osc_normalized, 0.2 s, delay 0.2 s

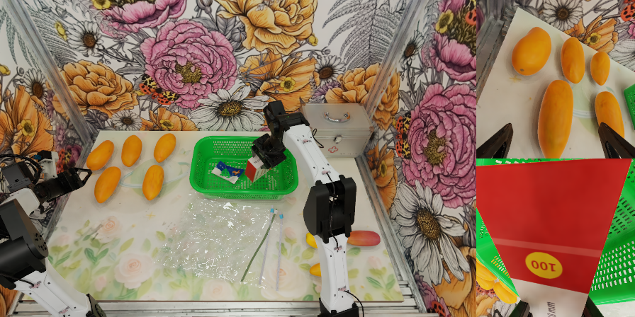R 473 -135 159, 24 31 -92, -71 -58 -39, 44. L 438 470 122, 80 -27 -53, 2 -87 49, 89. Camera -136 -47 878, 65 -2 -76, -1 -100 1

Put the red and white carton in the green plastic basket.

[0.000, 0.004, -0.038, -0.002, 0.006, -0.008, 0.29, 0.000, 0.000, 0.000, 0.000, 0.000, 0.000, -0.84]
